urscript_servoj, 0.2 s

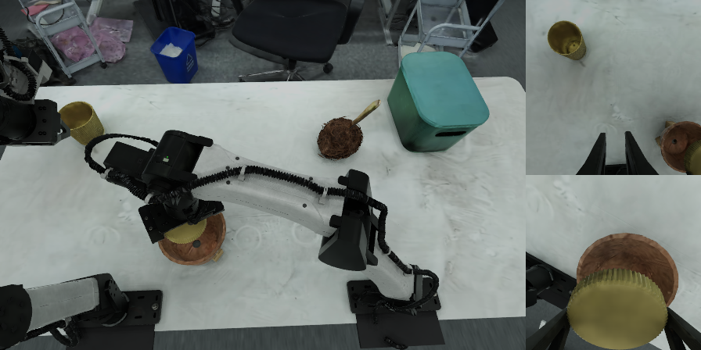R joints 72 129 132 -83 -2 44, 145 137 156, 3 18 -98, 46 -87 -15, 91. L joints 11 77 95 -83 7 11, 276 342 287, 44 -3 -90, -3 -100 2, 19. Camera -59 -8 728, 46 -3 -89, -4 -100 1
servoj([1.2486, 2.2515, 2.3106, -1.4536, -0.0312, 0.7698]) # right
rq_move(9) # right
servoj([0.1904, 1.3420, 1.6583, -1.4452, 0.1157, 0.1877]) # left
rq_move(203) # left

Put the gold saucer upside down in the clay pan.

servoj([1.2671, 2.3232, 2.3593, -1.5359, -0.0044, 0.8138]) # right
rq_move(28) # right
servoj([0.1935, 1.3388, 1.6899, -1.4628, 0.1126, 0.1875]) # left
rq_move(200) # left
